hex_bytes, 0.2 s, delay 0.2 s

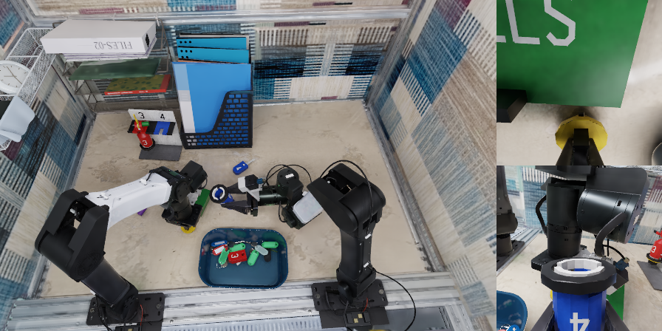R -67 752 398, -100 0 -6, -6 -12 99, 40. L -190 853 363, 0 100 0, 96 0 -27, 11. Camera 889, 0 83 56, 100 0 0

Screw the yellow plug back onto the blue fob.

800800800800800800FFF79D7F16607C68127BFFFF
